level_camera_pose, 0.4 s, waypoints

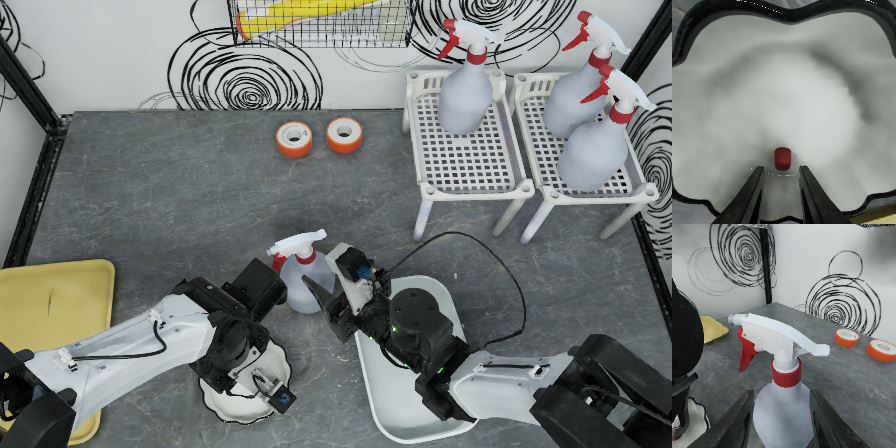R -17 692 319, -72 16 67, 68 1 73, 48. L -152 810 217, -8 100 6, -63 -1 -78, 30. Camera 845, 0 87 50, 100 0 0
R496673330428516567568501573048 L462703304492600506437499422030

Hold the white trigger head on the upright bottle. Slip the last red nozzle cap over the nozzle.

R493672334428516568569501573044 L462705304492599506437500422029
